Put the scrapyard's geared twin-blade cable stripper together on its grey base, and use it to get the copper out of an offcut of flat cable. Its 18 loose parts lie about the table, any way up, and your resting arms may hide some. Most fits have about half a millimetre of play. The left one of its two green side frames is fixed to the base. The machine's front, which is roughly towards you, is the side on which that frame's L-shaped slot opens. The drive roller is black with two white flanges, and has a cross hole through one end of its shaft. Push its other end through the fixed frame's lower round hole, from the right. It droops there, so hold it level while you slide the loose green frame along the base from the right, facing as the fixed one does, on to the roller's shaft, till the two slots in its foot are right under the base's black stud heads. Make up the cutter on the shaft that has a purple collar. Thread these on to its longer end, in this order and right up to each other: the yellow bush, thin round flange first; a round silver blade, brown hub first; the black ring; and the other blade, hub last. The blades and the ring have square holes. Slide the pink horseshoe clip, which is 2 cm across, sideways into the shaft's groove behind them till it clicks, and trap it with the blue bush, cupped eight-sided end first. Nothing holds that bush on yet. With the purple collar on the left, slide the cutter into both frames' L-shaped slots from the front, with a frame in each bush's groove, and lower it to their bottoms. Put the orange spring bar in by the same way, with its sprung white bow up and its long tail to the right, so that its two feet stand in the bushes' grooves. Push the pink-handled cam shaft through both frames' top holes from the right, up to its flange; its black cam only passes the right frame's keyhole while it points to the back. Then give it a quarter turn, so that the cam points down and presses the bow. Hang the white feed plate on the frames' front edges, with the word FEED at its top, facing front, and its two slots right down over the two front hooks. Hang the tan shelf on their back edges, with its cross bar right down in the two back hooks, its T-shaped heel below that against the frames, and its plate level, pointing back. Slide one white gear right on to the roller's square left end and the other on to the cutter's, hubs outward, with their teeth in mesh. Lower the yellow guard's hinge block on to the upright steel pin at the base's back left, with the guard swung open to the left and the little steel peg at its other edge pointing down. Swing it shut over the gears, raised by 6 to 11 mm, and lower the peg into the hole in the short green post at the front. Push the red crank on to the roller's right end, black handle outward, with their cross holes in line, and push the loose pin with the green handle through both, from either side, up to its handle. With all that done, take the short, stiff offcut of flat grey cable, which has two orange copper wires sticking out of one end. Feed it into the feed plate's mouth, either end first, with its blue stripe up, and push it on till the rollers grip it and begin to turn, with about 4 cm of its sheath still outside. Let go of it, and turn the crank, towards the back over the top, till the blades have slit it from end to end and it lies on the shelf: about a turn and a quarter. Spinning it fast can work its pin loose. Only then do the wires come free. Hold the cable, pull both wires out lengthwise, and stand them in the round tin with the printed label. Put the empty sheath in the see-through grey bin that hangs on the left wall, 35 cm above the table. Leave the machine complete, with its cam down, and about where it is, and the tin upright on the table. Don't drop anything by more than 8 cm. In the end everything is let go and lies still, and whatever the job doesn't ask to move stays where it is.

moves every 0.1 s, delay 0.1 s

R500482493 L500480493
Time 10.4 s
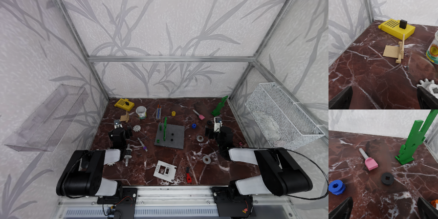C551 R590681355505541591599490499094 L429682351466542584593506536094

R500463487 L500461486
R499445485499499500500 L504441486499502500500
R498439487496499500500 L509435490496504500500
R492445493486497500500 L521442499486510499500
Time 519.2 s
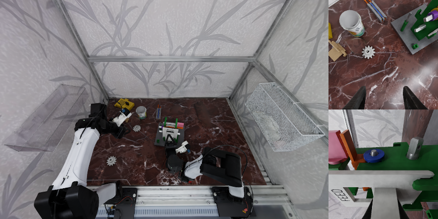C551 R512670330490500599498600499025 L451651332537582544577500436054

R501503499
hold
hold
hold
R501501499
R501501500
R501501500
R501501499
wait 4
R501503500
R500504500
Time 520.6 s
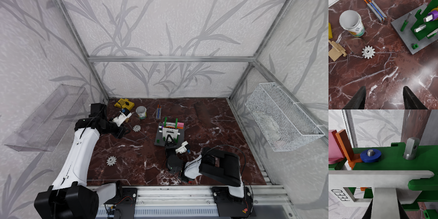C551 R512671330490500599498600499025 L451651332537582544577500436054

R500506500
R500507499
R500508499
R500508500
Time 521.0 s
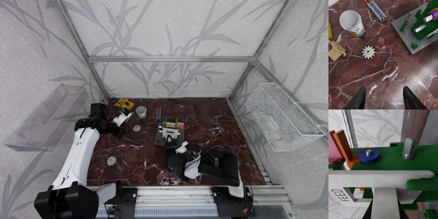C551 R512672330490500599497600500025 L451651332537582544577500436054

R500507500
R500506500
R499504499
R500504500
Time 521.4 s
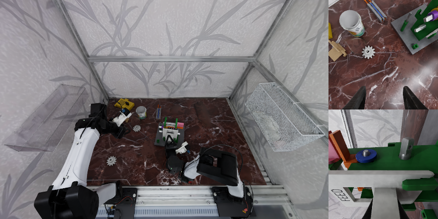C551 R512673330489500599497600500025 L451651332537582544577500436054

R500504500
R500504500
R499504500
R500504500
R500504500
R500503500
R500503500
R500503500
R500503500
R499499499500500500524
R499496499499500502524
R499496500499500502517
R499495500
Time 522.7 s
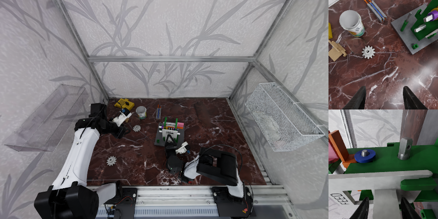C551 R512673330489501599498600499048 L451651332537582544577500436054

R500493500
R499492500
R500491500
R500491501
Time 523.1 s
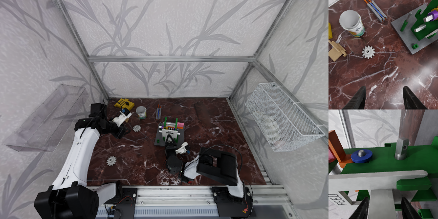C551 R512674330489502599498600498048 L451651332537582544577500436054

R500491501501500503500
R500491500
R499491500
R499491500
R499491500501500503500
R499491500501500503500
R499491500501500503500
R501491486 L495502514497495500472
R502491472 L489504528493489501472
R499489464501499495477 L481511546489482501485
R495484464502498489477 L476517555486476502500
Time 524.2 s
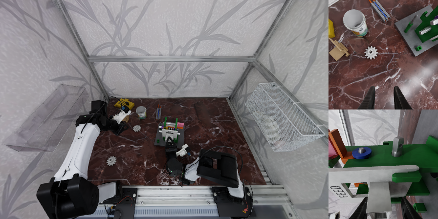C551 R511675323487502599500600498038 L448652340533584542581497442027

R492482475503497478488 L475525559486473503500
R489487481503495467500 L475528559487472504500
R488488486505493461500 L475534556488471504500
R485488487505492458500 L475537555489470505500
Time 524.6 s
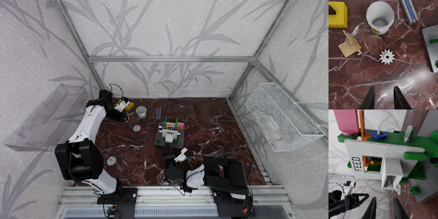C551 R508671316482503598523597501026 L441661360521591535593492464027

R482487486506490457500 L476542552490470506500
R480487485507489457500 L478545550491470506500
R480486484508487457500 L480547543493472507500
R481486483508487458500 L481546538494473507500
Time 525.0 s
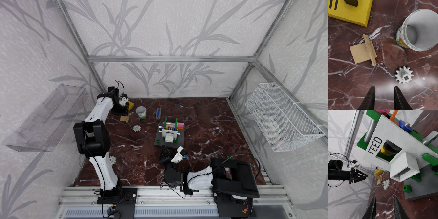C551 R504668311473507596563577512026 L434678379506596529600496493027

R482486483509486458500 L484540528495477506500
R483485482509486459500 L486533524496481506500
R485486482510486459500 L490520513498487505500
R485486481511486459500 L494510505499491504500
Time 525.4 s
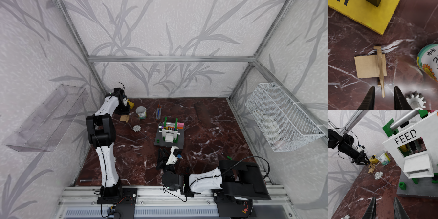C551 R500666307465512593583549525026 L431687386499597526600499508027

R487485481512485460500 L497505499499495502500
R488485481512484460500 L498504499499497502500
R490485481513484461500 L499504499499497502500
R490484480513484462500 L499504499499498502500
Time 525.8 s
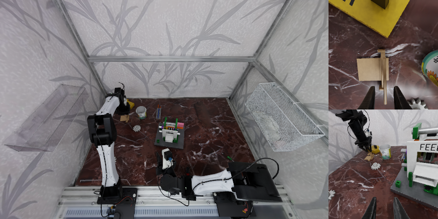C551 R498664301458518589591510541026 L430687386497597526599500511027

R491485480514483463500 L499504499
R493485480514482463500 L499504499
R495484480515482464500 L499504499
R496484479515482465500 L499504499
